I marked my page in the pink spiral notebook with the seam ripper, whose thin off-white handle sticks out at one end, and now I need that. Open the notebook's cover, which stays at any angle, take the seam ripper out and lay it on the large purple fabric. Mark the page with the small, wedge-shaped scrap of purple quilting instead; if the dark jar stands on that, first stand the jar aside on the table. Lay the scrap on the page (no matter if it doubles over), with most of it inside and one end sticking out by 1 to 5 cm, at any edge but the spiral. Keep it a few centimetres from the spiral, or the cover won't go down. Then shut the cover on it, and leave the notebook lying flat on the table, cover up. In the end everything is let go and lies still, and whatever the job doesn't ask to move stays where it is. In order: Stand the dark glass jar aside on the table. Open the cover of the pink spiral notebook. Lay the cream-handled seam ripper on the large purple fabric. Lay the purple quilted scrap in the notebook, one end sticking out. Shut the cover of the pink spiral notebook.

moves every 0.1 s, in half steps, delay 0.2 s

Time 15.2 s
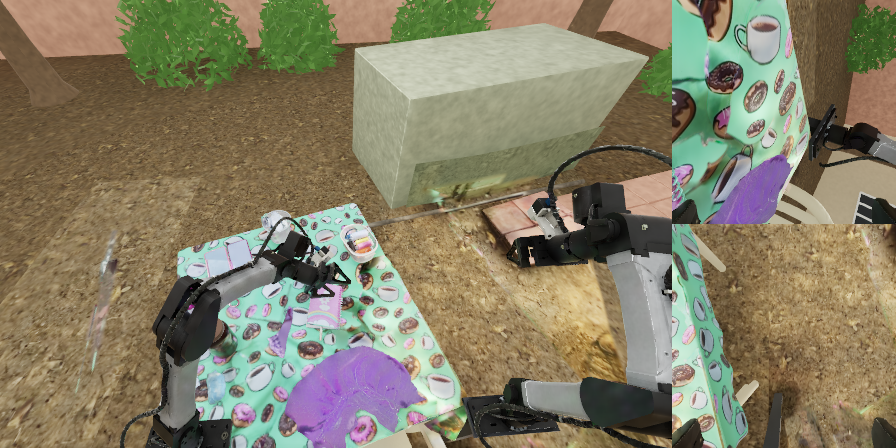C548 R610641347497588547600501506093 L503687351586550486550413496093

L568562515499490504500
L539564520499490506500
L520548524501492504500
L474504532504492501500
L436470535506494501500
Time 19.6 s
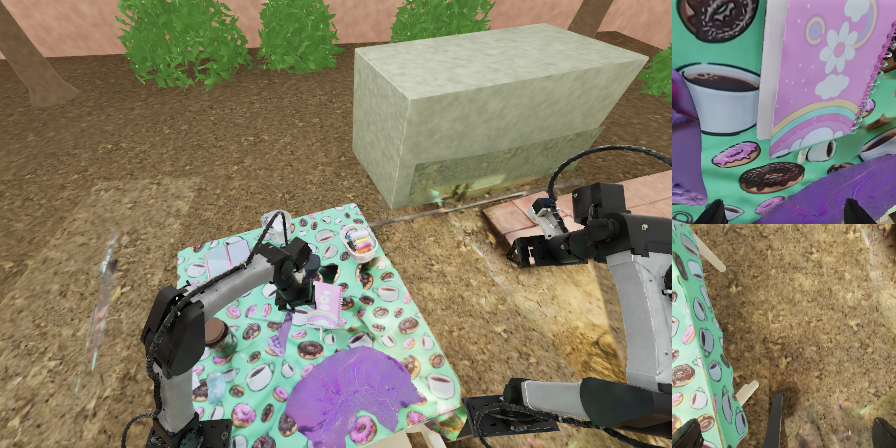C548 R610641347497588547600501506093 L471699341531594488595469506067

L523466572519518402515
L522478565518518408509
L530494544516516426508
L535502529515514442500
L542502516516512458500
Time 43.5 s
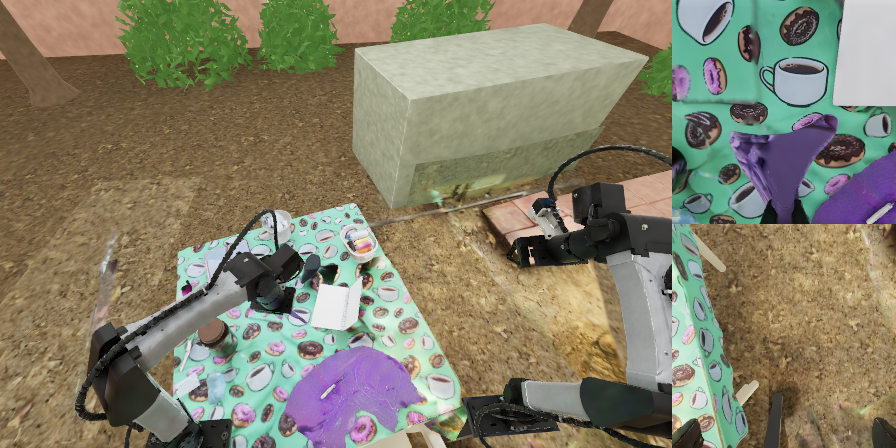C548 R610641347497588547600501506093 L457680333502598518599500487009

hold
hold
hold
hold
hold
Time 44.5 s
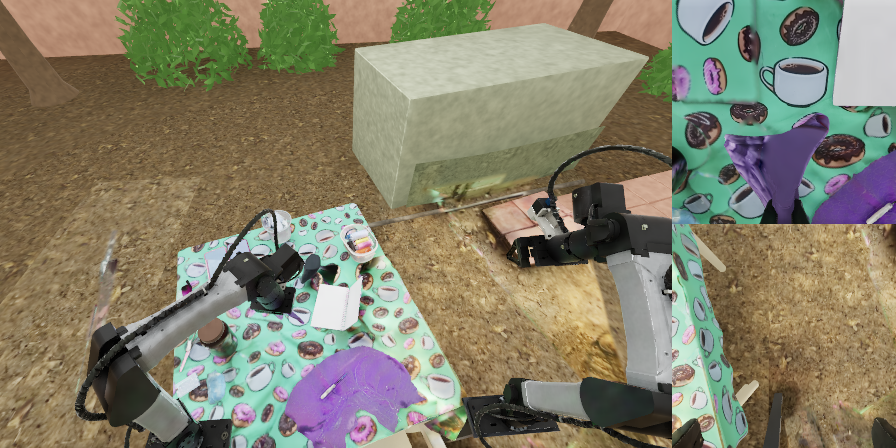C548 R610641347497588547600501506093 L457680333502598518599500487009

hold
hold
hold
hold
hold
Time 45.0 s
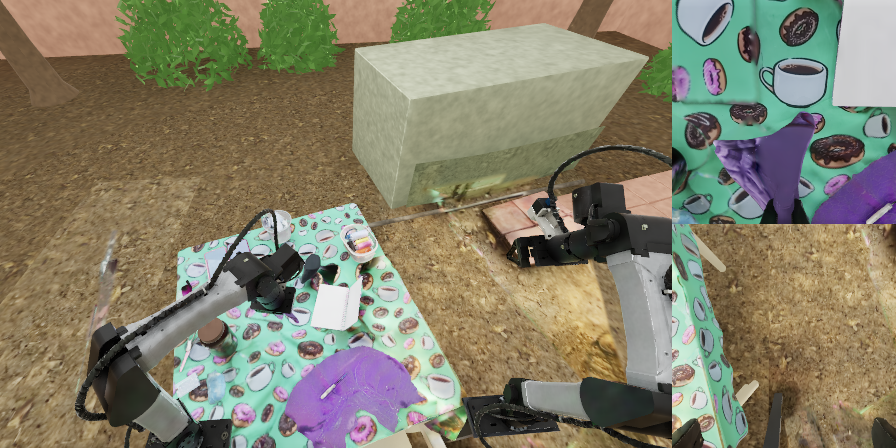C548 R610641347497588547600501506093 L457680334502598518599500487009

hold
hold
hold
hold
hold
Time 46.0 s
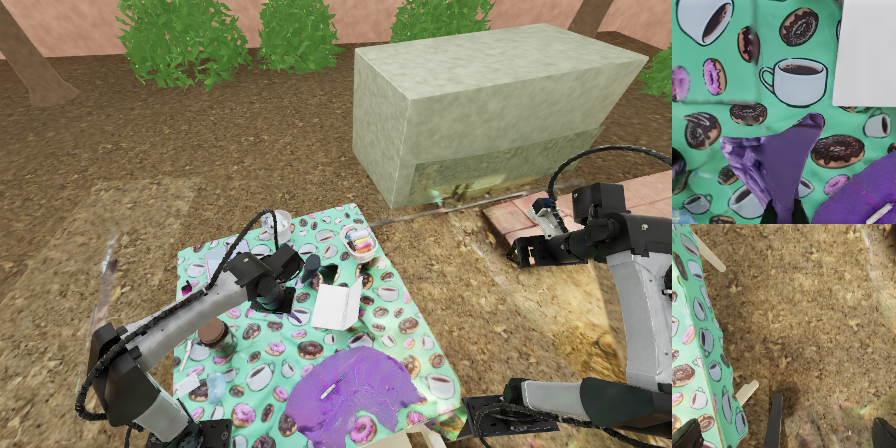C548 R610641347497588547600501506093 L457680334502598518599500487009

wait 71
L522500545504496499493
L544498590509490498493
L562498632511486496493
L568500645513484496493
L562500642513484498493
L558498635512482500493
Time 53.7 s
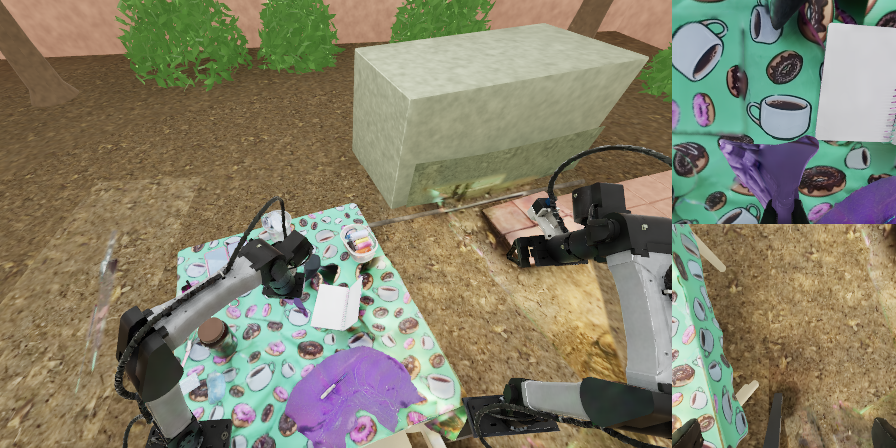C548 R610641347497588547600501506093 L466680350504597522600497492009

L543510592509486504493
L525524548507486507493
L507542487502490511493
L503546462504492511493
R455528500504478503487 L511552443504496509493
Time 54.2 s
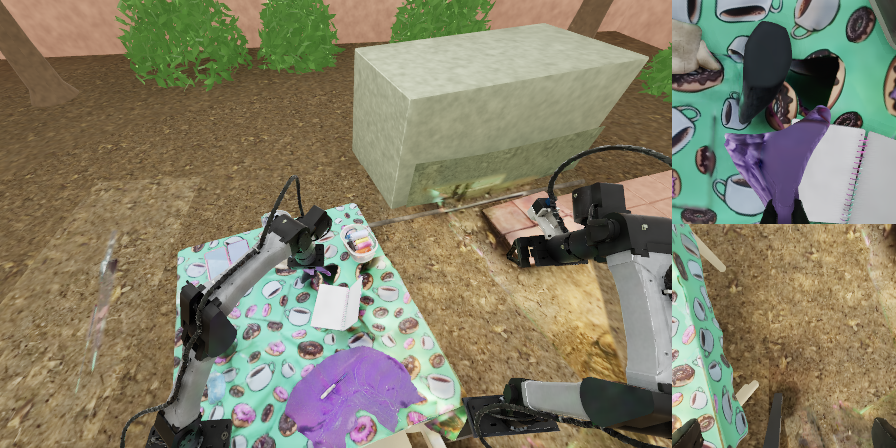C548 R610641347497588547600501506093 L475682368504596529600496499009

R413554499507456507487 L522530441510498502493
R374576498512438510479 L532516451509498494493
R363570504520430512486 L533516457503496493493
R361564514524428515478 L535528458497496493493
R360560520526428515486 L535540448491496494493
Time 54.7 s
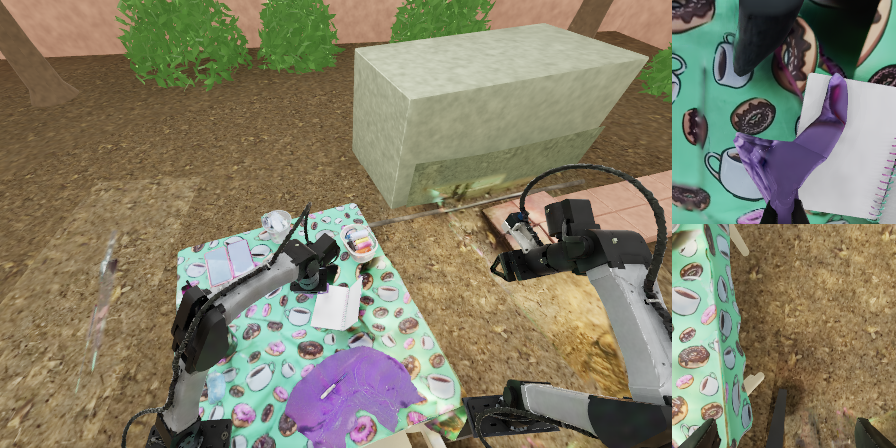C548 R595654343482589542595505530068 L476696354497597524600503500009

R359560522527428517479 L535548435483498495493
R358560520527428517486 L536550431479498494493
R356558517527428519478 L536550430476498495493
R352558518527426519486 L533558425472498497493
R352564518525426519479 L528562428472498499493
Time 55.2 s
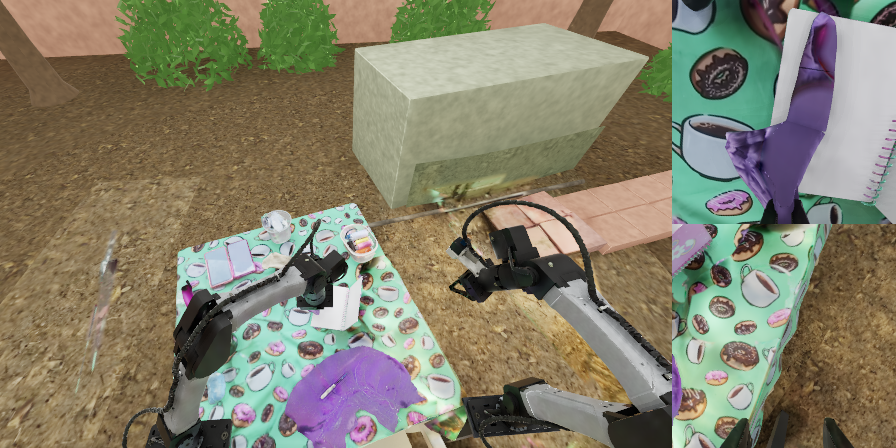C548 R569670343457583535571508570034 L480703343498599515600501501009

R351566514524424521486 L523566431473498501493
R351564512524424523479 L519558443477498502493
R350564508526424523486 L517550452481498502493
R393536506521446520500 L513536466487498502493
R436510504517466516500 L506528477491498502493
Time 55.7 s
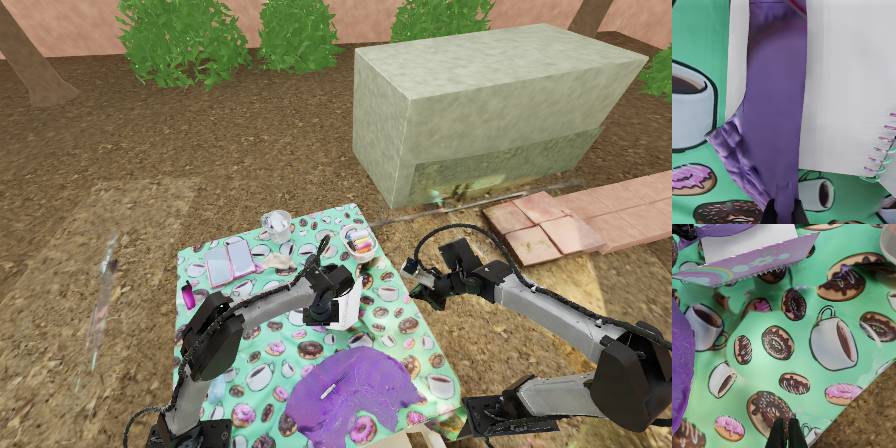C548 R545686343440578518536507593002 L484711334500600503600500501009

R473484505514484513500 L501522482493498503493
R485484503510490510500 L503518486493500503493
R490488500505492507500 L503518486495500503493
R491490496503494507500 L500516488495500503493
R494494497501496504500 L500512492
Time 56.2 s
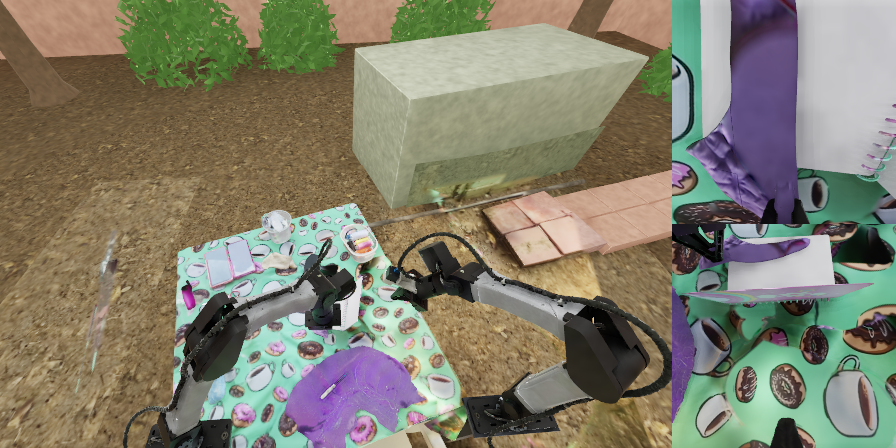C548 R535690344433573512519501598000 L485713332501600500600499502009

R496496499 L499506496
hold
hold
hold
hold
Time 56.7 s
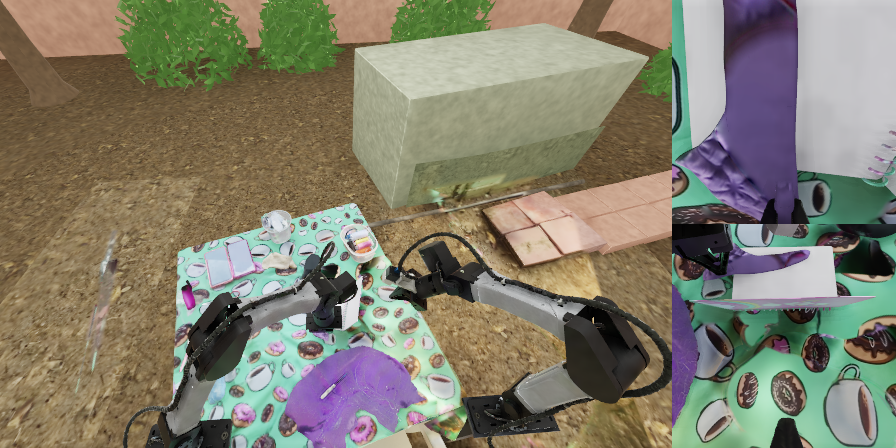C548 R534689344431572511517501598000 L486715330500600498600500502009

L501500504
L502502511
L505502515
L508498522
L512490525
L511488527
L506488522
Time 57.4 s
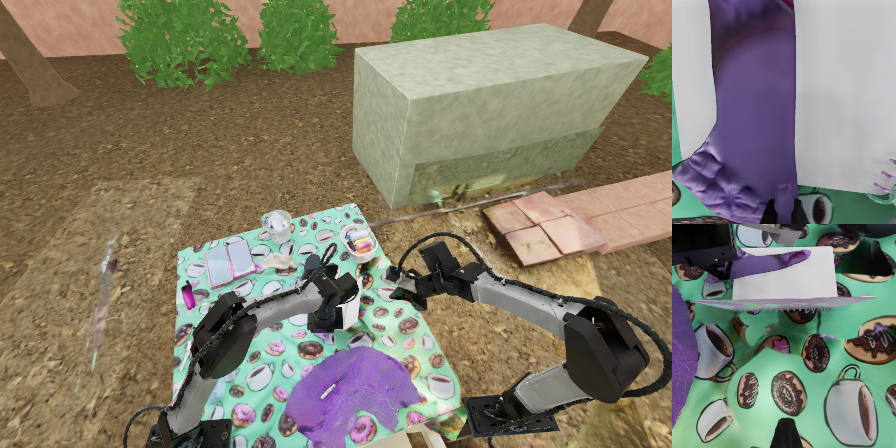C548 R534689344431572511517501598000 L487717331499600497600501502009

L501490516
L498490512
L500490512
L500490510
L501494506
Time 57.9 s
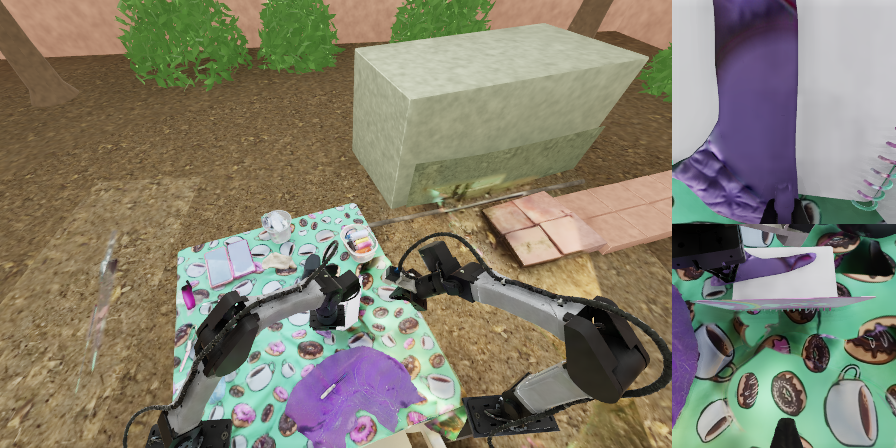C548 R534689344431572511517501598000 L488716333499600498600501503009

hold
hold
hold
hold
L500500500500500500516
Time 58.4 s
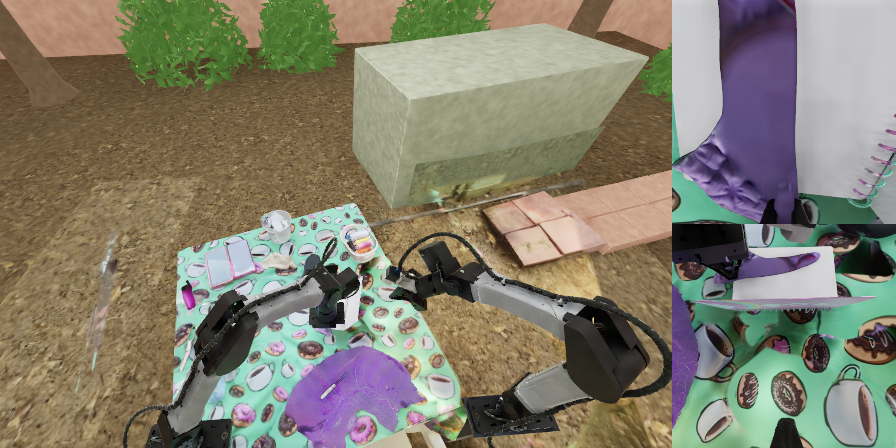C548 R534689344431572511517501598000 L488715334500600498600500502009

L500500500500500500516
L500500500500500500513
hold
hold
hold
L500466500
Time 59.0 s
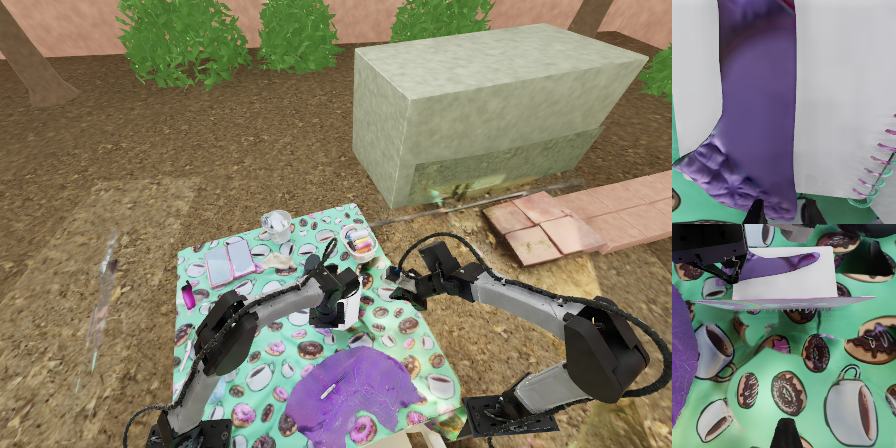C548 R534689344431572511517501598000 L488715334500600498600500502023

L498432500
L474406487509500494500
L444398471515500487500
L408390450525500478500
L401382454535500466500
L404386461544500460500
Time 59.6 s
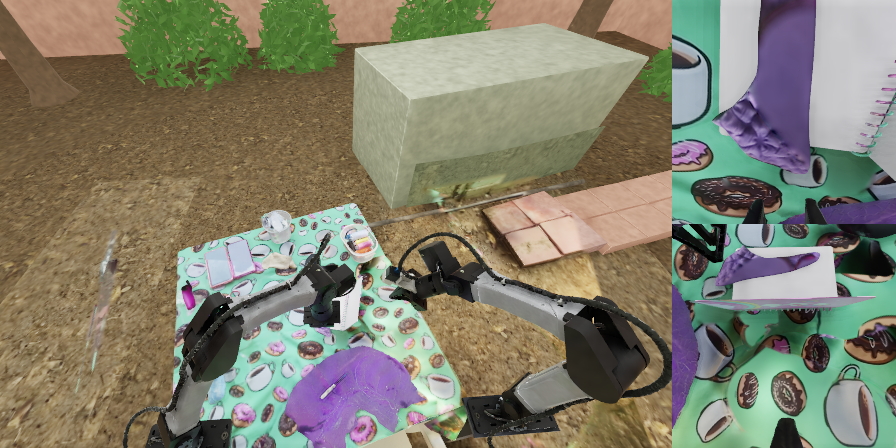C548 R534689344431572511517501598000 L482706330501600499600499502023

L408396468547500458500
L410404470547500458500
L408408468546500460500
L440436482534500472500
L478464496524502482500
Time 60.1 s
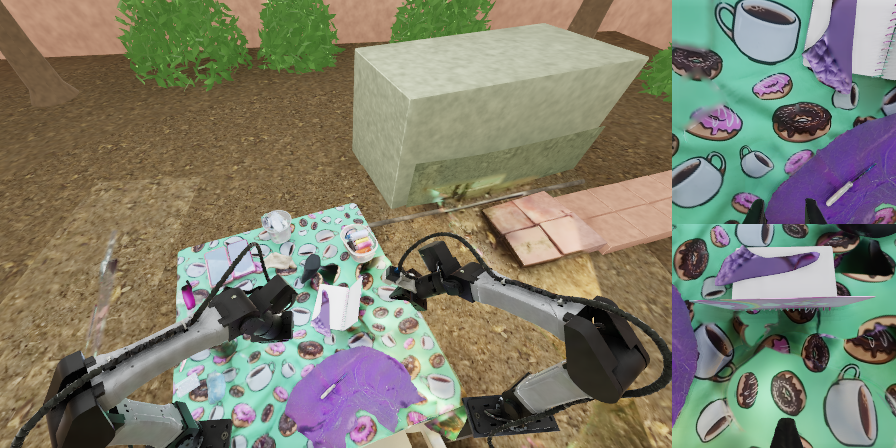C548 R534689344431572511517501598000 L457683317525594523597475500023

L504494509512504492500
L506508509505502497500
L505504507507502497500
L507500507507502495500
L505498507505500495500
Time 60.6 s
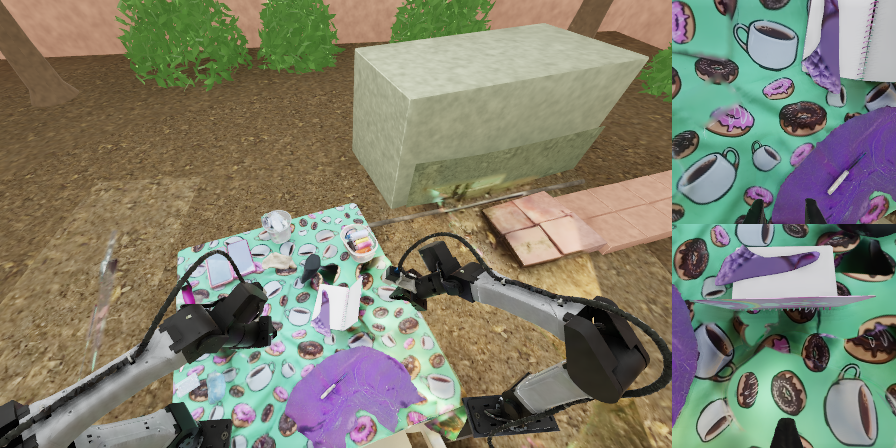C548 R534689344431572511517501598000 L454679316530591529595469497023

L503494505505500495500
L503492505505500497500
L500494502
hold
hold
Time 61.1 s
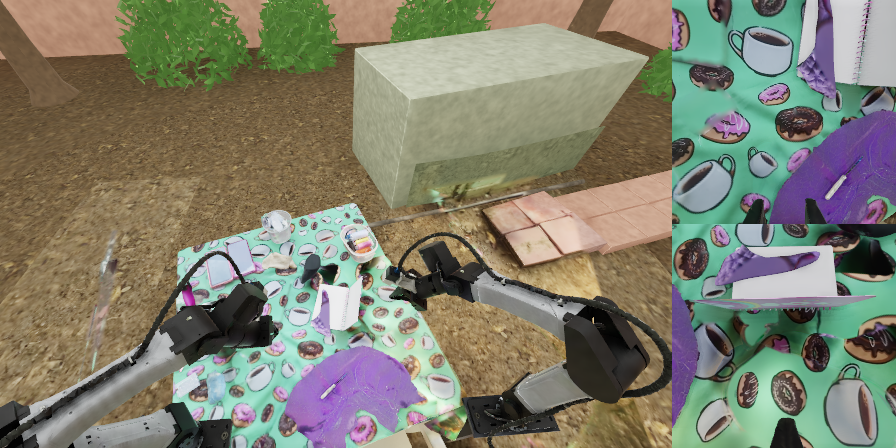C548 R534689344431572511517501598000 L455679317532589531594467496023

hold
R473526505
R447552510
R424574516
R416590523
R412548532
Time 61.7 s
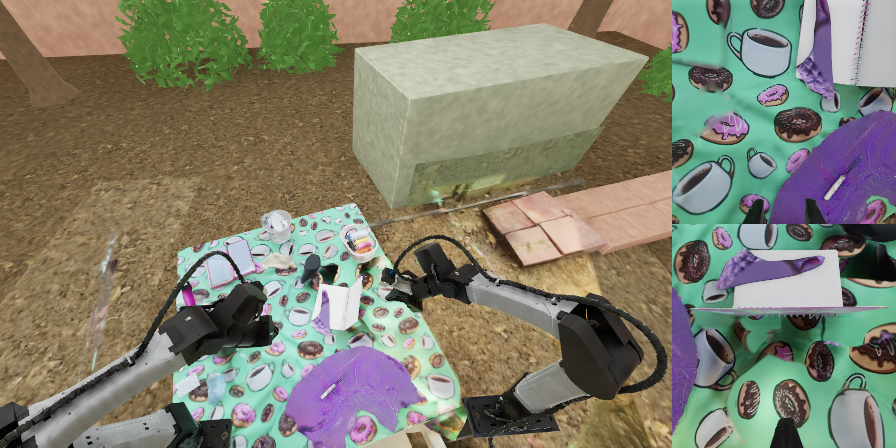C548 R530693344431572510516501599000 L455678317532589532594467496023

R407500537505504505500
R394454545509504508500
R387438546509504508500
R389472536502506502500
R393510526496506497500
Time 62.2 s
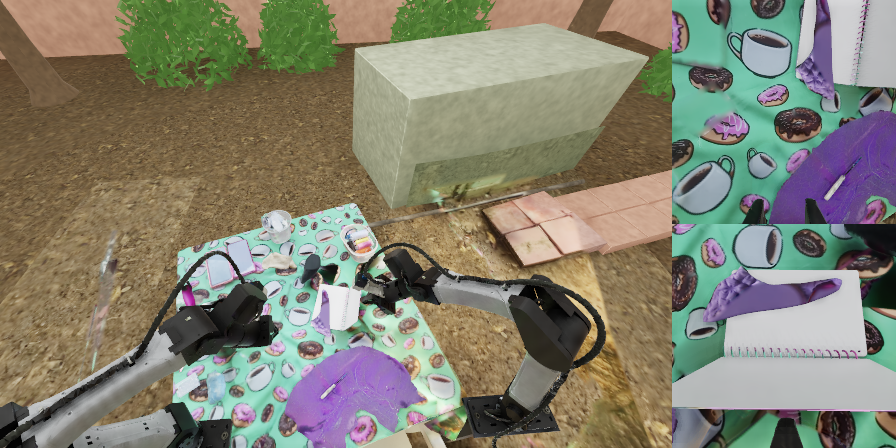C548 R509695347430571510514499599000 L455678317532589532594467496023

R400550522493506495500
R404568522493506495500
R416580523495506495500
R422580524498506498500
R443572522
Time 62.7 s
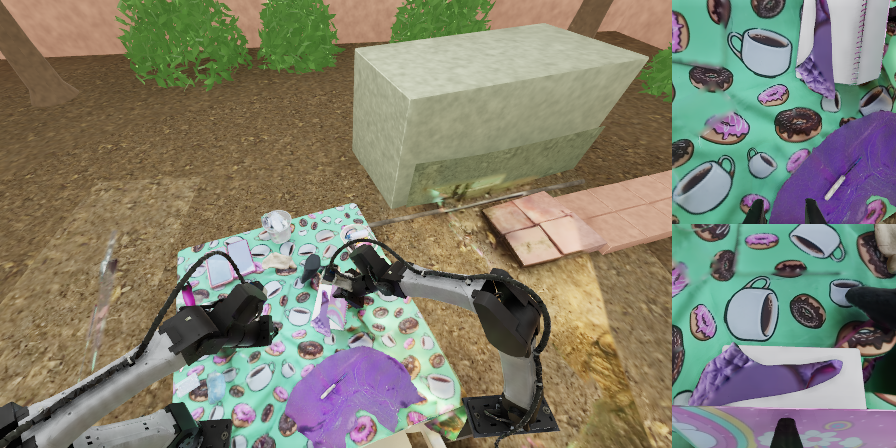C548 R489700350431572509514501599000 L454678317532589532594467496023

R457562520504506503500
R470554519503504505500
R472548519505504507500
R476536518503502505500
R481524515503502505500
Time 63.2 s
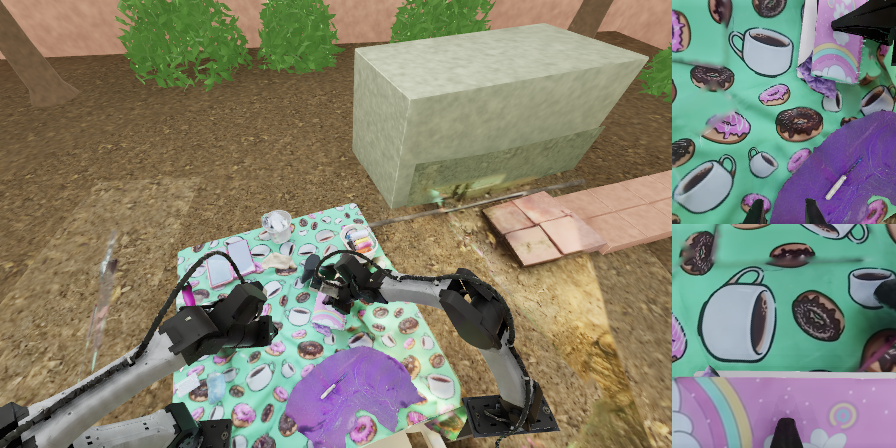C548 R484712351433573509516502599000 L454679317532589531595468496023

R496484509503502505514
R509448508503502505505
R534422504503502505508
R557398501
R576392496503500505519
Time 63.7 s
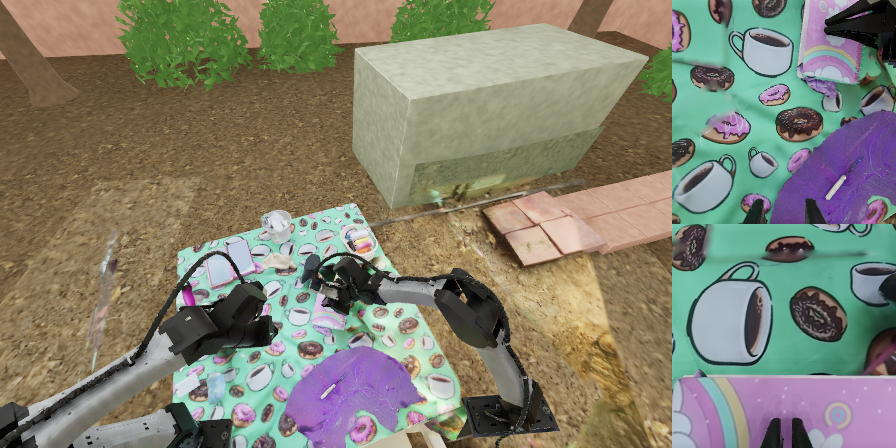C548 R484713351433573509516502599006 L454679317532589531595468496023

R588402497502500502514
R597418492500498500522
R598430486498496500514
R566456486498494500508
R534478492498494500500
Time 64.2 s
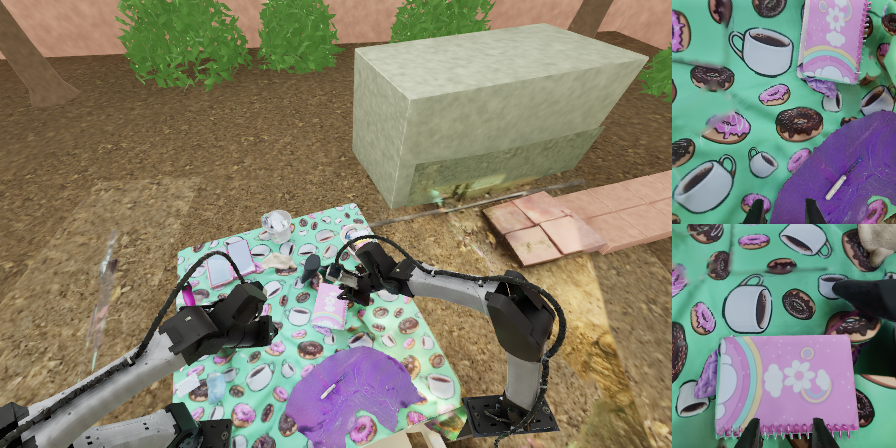C548 R500690350431572513519500598037 L454679317532589531595468496023

R509500494498494500500
R503510496
R500508498
R500506500
R500506500
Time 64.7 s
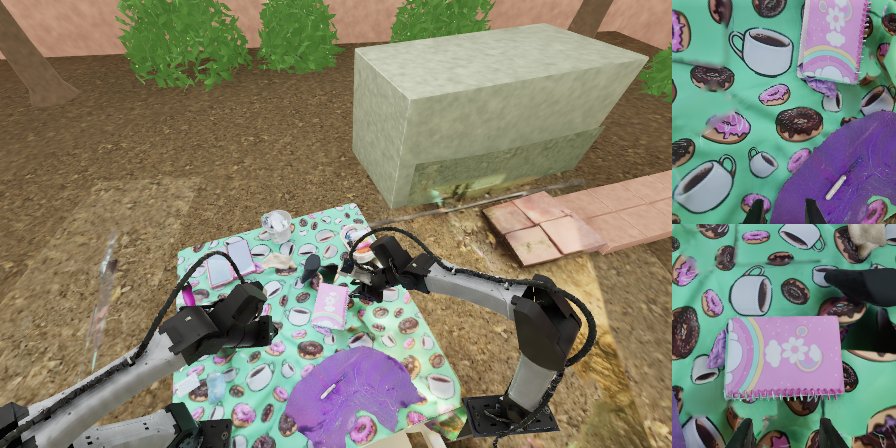C548 R505687349431572512518500598037 L454679317532589531595468496023

R498506500
R498506500
R500506502
R500506502
R500508502
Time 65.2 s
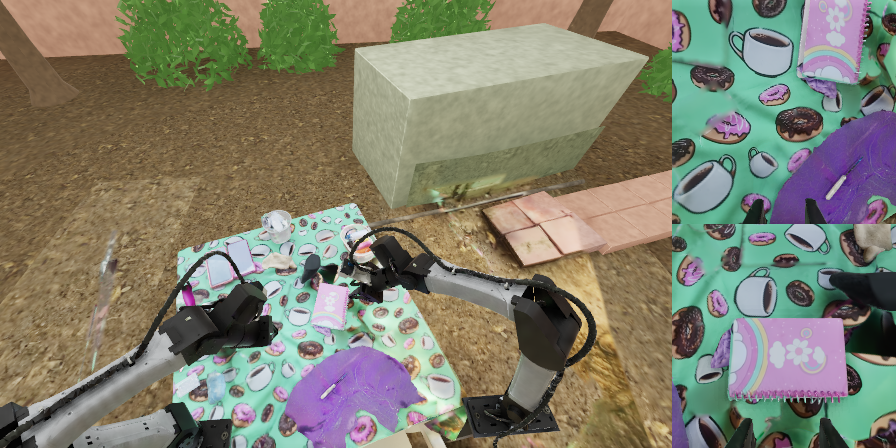C548 R505687348431571511516501599037 L454679317532589531595468496023

R500506502
R500506502
hold
hold
hold
hold
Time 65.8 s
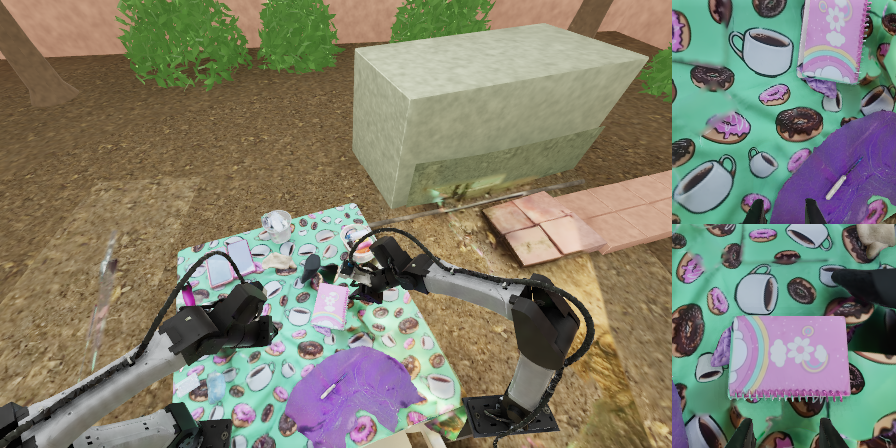C548 R505688348431572510516501599037 L454679317532589531595468496023

hold
hold
hold
hold
hold
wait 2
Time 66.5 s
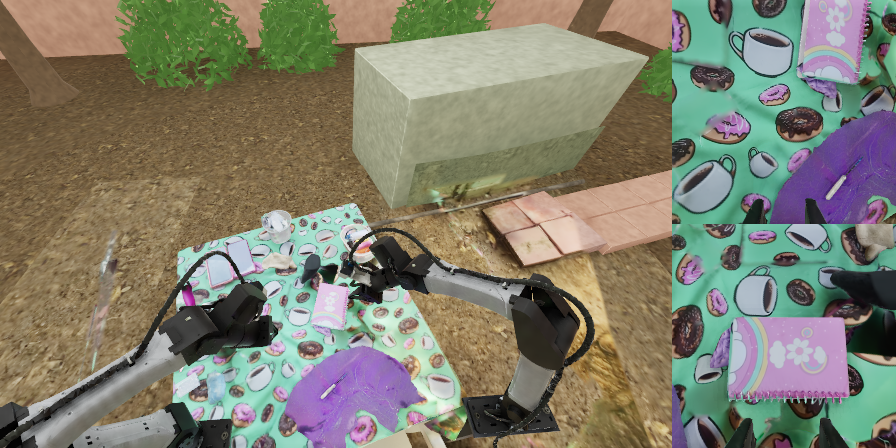C548 R505687348431571510516501599037 L454679317532589531595468496023

hold
hold
hold
hold
hold
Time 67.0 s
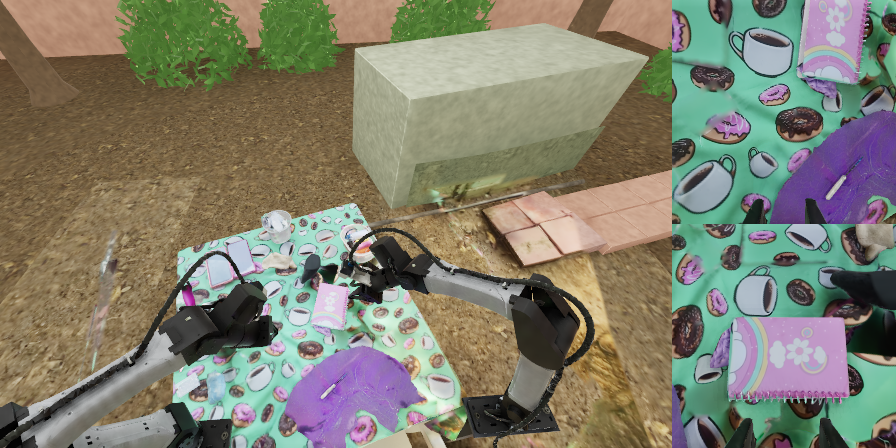C548 R505687348431571510516501599037 L454679317532589531595468496023

done
